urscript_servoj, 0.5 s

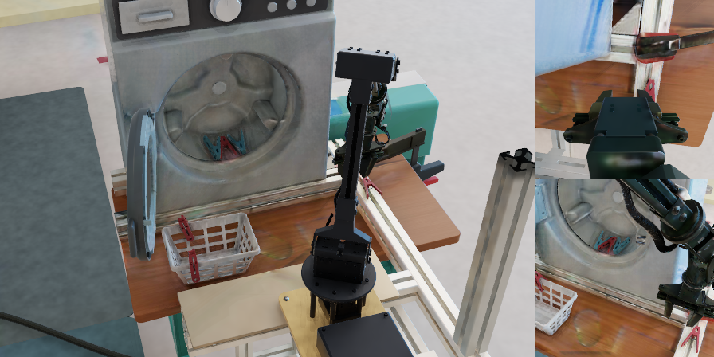R joints -30 23 19 11 46 -43, 299 -149 90, 8 10 -99, 10 -99 -9, 31. Camera -645 296 915, 74 -22 -63, -29 -96 0
servoj([-0.5239, 0.4088, 0.3254, 0.1865, 0.8046, -0.7477])
rq_move(94)

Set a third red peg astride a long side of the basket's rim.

servoj([-0.5356, 0.4737, 0.2305, 0.0719, 0.8410, -0.6103])
rq_move(90)
